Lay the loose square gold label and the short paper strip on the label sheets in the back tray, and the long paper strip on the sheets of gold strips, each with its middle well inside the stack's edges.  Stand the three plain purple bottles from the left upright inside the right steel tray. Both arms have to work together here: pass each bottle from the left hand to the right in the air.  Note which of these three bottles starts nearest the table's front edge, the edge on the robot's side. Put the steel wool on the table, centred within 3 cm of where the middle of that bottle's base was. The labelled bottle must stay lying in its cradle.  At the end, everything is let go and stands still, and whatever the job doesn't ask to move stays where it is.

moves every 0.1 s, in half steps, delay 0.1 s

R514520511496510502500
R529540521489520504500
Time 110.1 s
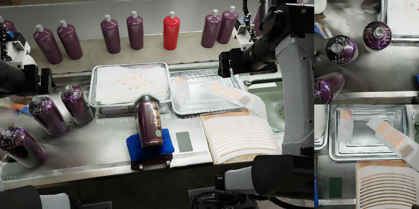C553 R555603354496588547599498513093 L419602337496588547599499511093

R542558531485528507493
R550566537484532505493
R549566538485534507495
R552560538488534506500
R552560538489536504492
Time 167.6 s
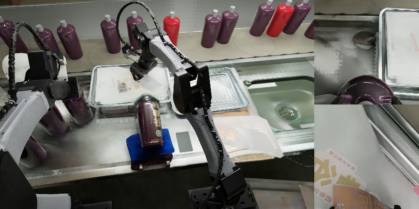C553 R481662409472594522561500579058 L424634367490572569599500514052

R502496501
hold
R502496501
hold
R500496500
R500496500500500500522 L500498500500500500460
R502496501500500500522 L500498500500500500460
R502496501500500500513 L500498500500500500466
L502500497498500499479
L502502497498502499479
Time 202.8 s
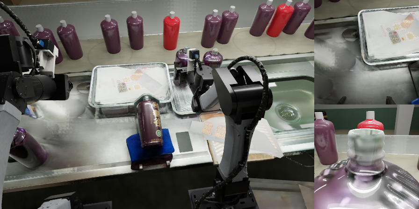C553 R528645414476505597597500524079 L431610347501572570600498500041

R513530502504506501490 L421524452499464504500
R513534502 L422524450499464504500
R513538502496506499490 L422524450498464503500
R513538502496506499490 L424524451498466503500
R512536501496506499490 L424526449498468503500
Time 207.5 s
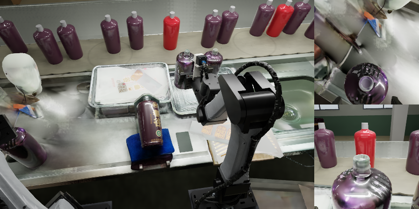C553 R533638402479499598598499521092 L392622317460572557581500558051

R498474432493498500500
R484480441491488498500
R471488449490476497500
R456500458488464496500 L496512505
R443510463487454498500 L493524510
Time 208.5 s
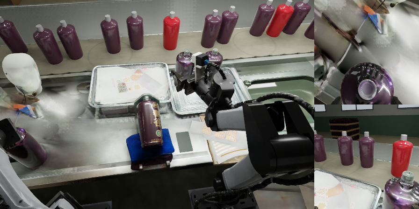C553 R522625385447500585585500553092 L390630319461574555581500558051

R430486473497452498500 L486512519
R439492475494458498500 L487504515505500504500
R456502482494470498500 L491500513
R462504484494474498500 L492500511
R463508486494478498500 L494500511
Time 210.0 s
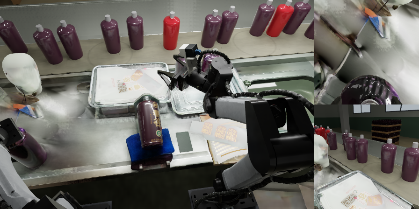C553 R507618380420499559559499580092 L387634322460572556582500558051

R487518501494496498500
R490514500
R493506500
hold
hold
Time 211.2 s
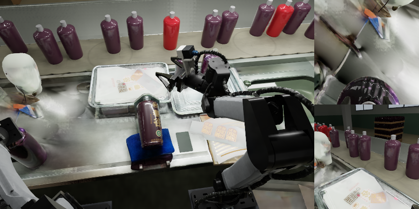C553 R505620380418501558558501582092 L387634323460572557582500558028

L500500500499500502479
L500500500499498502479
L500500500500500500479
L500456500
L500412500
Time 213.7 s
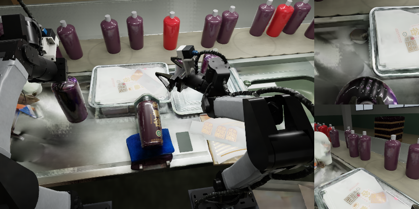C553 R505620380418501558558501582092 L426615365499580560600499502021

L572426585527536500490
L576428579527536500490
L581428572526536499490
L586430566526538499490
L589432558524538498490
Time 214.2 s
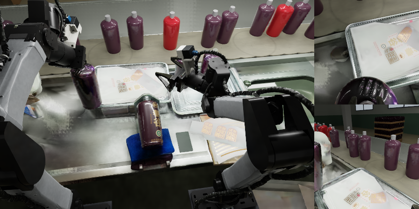C553 R505620380418501558558501582092 L439613378511579560599499483021

L591436552522540497490
L594438544521540495490
L596440538521540495490
L599442534519538494490
L602440530519538494490
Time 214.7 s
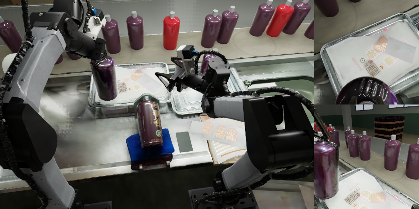C553 R505620380418501558558501582092 L455613387524578558593498463021

L601440528519538494490
L601440528520540493490
L571442518519530491490
L565444516518528493490
L562444513518526493490
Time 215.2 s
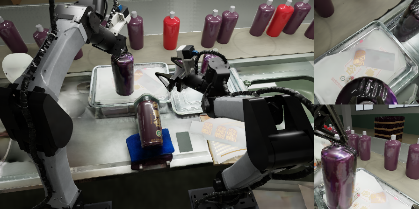C553 R505620380418501558558501582092 L472612391535578552584498447021

L565442516518526493490
L553442512519522491490
L550444507517522490490
L542444504516520492490
L541442508517518490490
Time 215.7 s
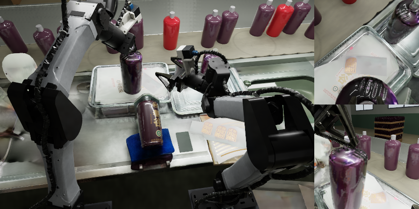C553 R505620380418501558558501582092 L479612393539578549579498439021

L541444508517518490490
L541444505517518490490
L539446504517518490490
L536444504517516490490
L538444503517516490490
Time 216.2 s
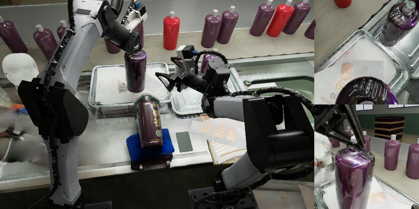C553 R505620380418501558558501582092 L483612395542578547576498435021

L532444504517514490490
L526444502516514489490
L520446500516512489490
L518446499516510489490
L517446500517510490490
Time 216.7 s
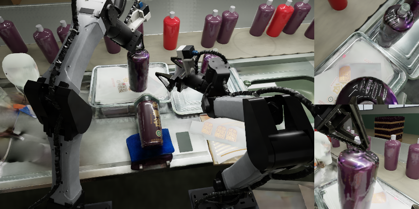C553 R505620380418501558558501582092 L486612395543578546575498433021

L517446500517510490490
L514448501517508490490
L512452501516506492490
L509460502512504494490
L504464501511502496490
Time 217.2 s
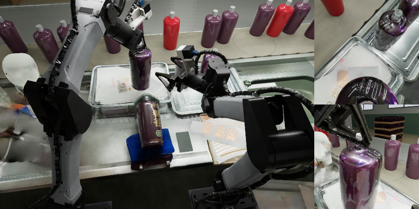C553 R505620380418501558558501582092 L488610395547575546572497431021

L501468498510500497490
L500486497
L498496496
hold
L499510502
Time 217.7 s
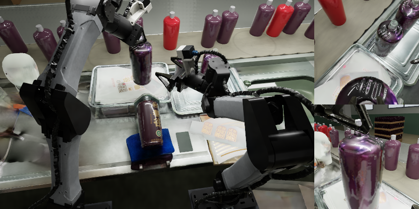C553 R505620380418501558558501582092 L488604395549572550571500430021

L500512503
L499510502
L499510502
L498508503
hold
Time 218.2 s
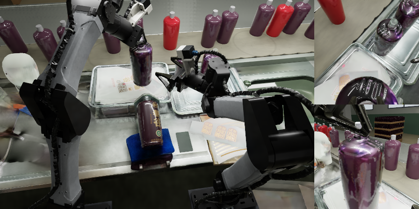C553 R505620380418501558558501582092 L488606395549572549571499430021

hold
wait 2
R473502513
R449502525
R430500538
R434492546
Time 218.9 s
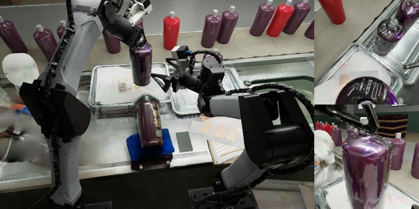C553 R499622381416503555555502584092 L488605395549572549571500430021

R462488539504508501500 L499506502
R473488537504508501500 L500508500
R478488536504508501500 L500508500
R473490537504506501500 L500508500
R480492527502506501500 L500508500
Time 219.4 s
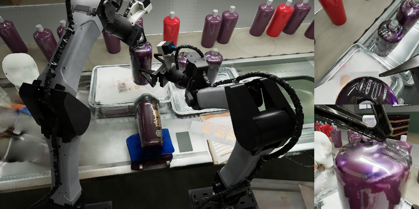C553 R490622387416502555555501584092 L488605395549572550572500430021

R485492524502506501500 L500508500
R489492522502506501500 L500506500
R486492522 L500506500
R486496522 L500506500
R487496521 L500506500
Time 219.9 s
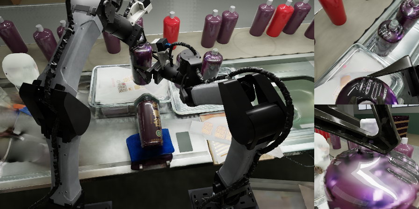C553 R486621390417502556556500583092 L488605395548572550572500430021

R486496519 L500506500
R487498518 L500506500
R491498516 L500506500
R496500512 L500506500
R500498510 L500506500
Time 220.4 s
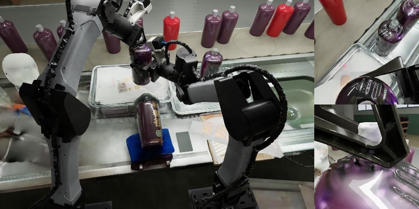C553 R483621392417501556556500583092 L488605395548572550572500430021

R501498508 L500506500
R501498508 L500504500
R501498508
R501500508
R501502506
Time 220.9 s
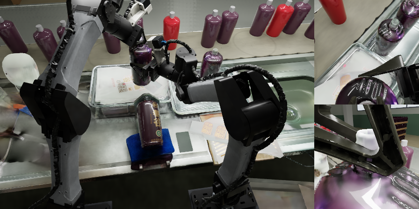C553 R483621392417501556556500583092 L488605395548572550572500430021

R500504503
hold
hold
hold
hold
R500498500500500500460
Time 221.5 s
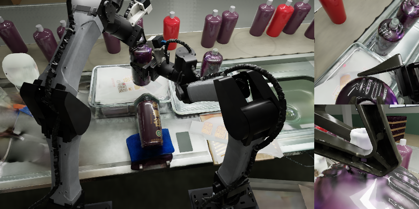C553 R483621393418502557557500582092 L488605395548572549572500430021

R500500500500500500460
R498498499500500500460
R498498499500498500460
R498498499500498500460
L500500500500500500515
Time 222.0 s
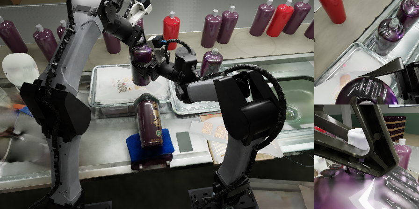C553 R483621393418502558558500582079 L488606395548572549572500430021

L500498500500500500515
L500498500500500500513
R500476497510500503490 L498508496
R501448498521500508490 L496518492492500504500
R501440498523500509490 L496520492492500504500
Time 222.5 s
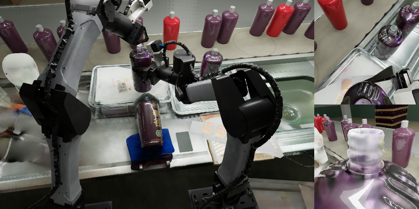C553 R483629393419511557558506581079 L489603396550570552571501430034

R500440497523500509490 L479500477492500504500
R500444497521500508490 L466476462492500504500
R527450490518504506490 L449464455493500502500
R555458483514506505490 L434456451
R579468477510510503490 L421496462496496502500
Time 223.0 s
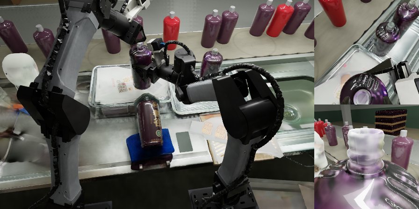C553 R484624392418505557558503582079 L485600393549571550571500430034

R591482480506512502490 L420522471
R595492486504512501490 L425542484500498503510
R589500484502510501490 L429540505507498500510
R586502481500508500490 L430540511510498500506
R584500480500508500490 L432534512512498501500
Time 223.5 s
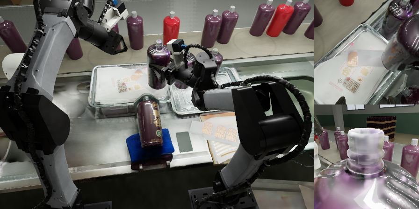C553 R501620388423502564564501577079 L469608388546575548575495434044

R583500485500510500490 L430530511514500501508
R584502487500510500490 L431528509514500501508
R584508495498512499490 L430532508513500502505
R586512498496514499490 L432532507512500501500
R584514505496514499490 L434534506512500501509
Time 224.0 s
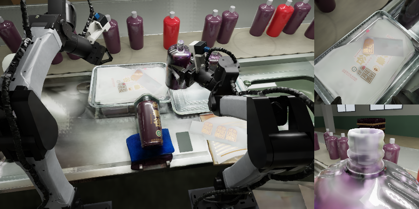C553 R518619387430500571571499570079 L454618389544575550578496438052

R584518507496516499490 L432536505512500501509
R578536508494516501490 L430536503510500503505
R573552509494516501490 L430534503510500503500
R554576508493510500490 L432536505509500502508
R538598508492504501490 L432544505507500500508
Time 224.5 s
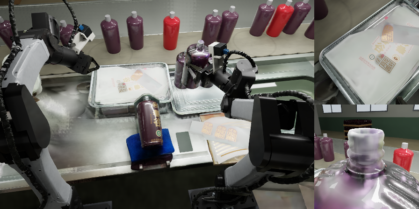C553 R534620388439499579579498561079 L439627390541574554581497442062

R521612505492500501490 L432552505506500499505
R512612501493498500490 L432562505503500500500
R507600498 L432572505500500500509
R507588498 L432576505500500500508
R508566496 L433576503500500500500
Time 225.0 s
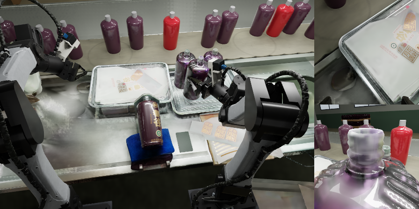C553 R537639389439502579579502561079 L425635390538572558584499445075

R508550496 L433576503500500500500
R508536496 L441582506500500500509
R508536496 L448588509498500499509
R508540496 L467592511498502499505
R509540494492502501490 L482586511
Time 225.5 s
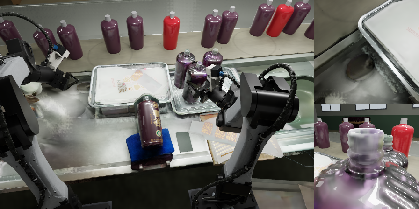C553 R537643389439499579579498561079 L412648392536572559586500448085

R509534494492502501490 L491576508
R509530494493502500490 L495552506
R509530494493502500490 L498546506
R509532494492502501490 L502544504
R508530496492502501490 L504550501
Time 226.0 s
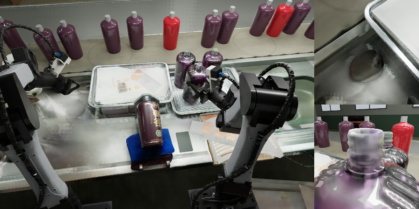C553 R537645389439500579579499561079 L410656395535572560586501448085

R504520498 L508552499
R501506498 L510548497496502495500
L510546497
L510544497
L511544498495502496500
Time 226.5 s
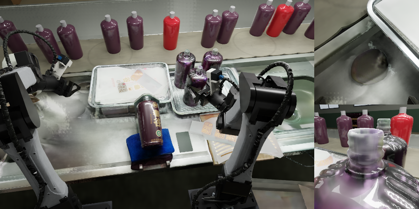C553 R538648389439502580580502561079 L410660396535572560586502448085

L510540497494502495500
L509534494494502495500
L509532492494502495500
L510530490494502495500
L509530492494502495500
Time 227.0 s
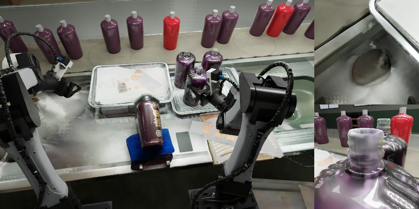C553 R538648389439502580580502561079 L409662396535571561586502448085

L510530490494502495500
L510530490494502495500
L509528487492500494500
L507524488492500494500
L503518490494500495500
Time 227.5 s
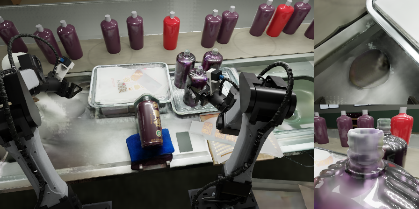C553 R538648389439502579580501561079 L411664397536571560585502447085

L503508492
L500502493
L498498496
L497496498
L496496499
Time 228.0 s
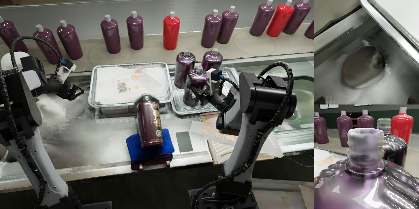C553 R538648389439502579580501561079 L412666396538572558585499447085

L496494502
L496494502
L496494502
L496494502
L496494502
L496494502
R500498500503500500514 L499506512506496499500
R500498500503500500514 L503516522510492497500
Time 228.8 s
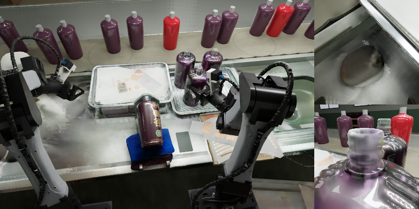C553 R538648389439502579579501561079 L412666395538572558585498447085

R513482482503500500513 L509526532515490496500
R527480463494500501500 L516534536516488495500
R539478447488500503500 L519536541518490493500
R540476440485498504500 L518532546518490493500
R534488441475496507500 L519512551518494499500
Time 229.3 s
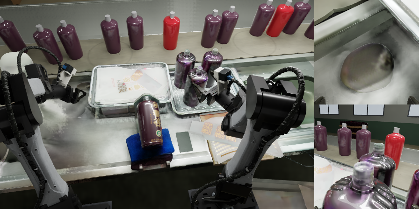C553 R543637384441493580580490559092 L412674397536568563589496454085

R530504443464496508500 L522498551519498501500
R524506453447500508500 L520492547515500503500
R518510461435504507500 L516494542512502504500
R514520471425506507500 L514496538511502506500
R514540481424508511500 L513496532508502506500
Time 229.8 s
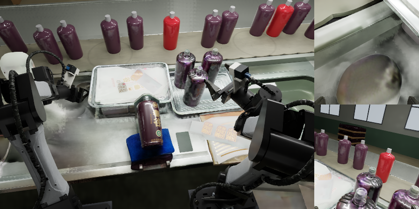C553 R549621374441491580579478557092 L414676402536565567590496456085

R517534480423510510500 L513498527506502505500
R516524475427510508500 L512500524506502505500
R513522472428510509500 L511502523505502506500
R511528471430510511500 L512502521505502506500
R507534470432510512500 L513502519504502505500
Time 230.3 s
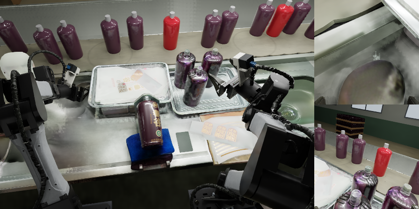C553 R551615373443501582580480556092 L414677404536564568590496456085

R505542469433510513500 L511504518504502505500
R504550471438510514500 L511504518504500505500
R500560473439510515500 L511506518504500505500
R499568474443508517500 L511506516
R498566476445508517500 L506506509
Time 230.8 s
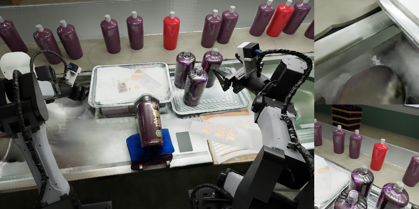C553 R553609372447511584582482554092 L415677405536563569589498455085

R495560476453506517500 L499506504
R495556476455504517500 L499506504
R492556477460504518500 L499506504
R492554477460504518500 L498506503
R492554477461504516500 L499504502
